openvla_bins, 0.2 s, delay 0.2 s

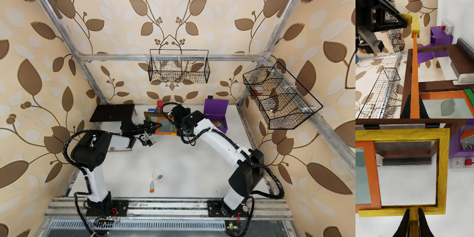R 50 75 721, 3 22 97, 100 3 -4, 10. L -106 43 777, 98 -18 11, 0 52 85, 4. Camera 801, 0 -63 -78

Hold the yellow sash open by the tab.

128 128 128 128 128 128 16 133 128 128 128 128 128 0
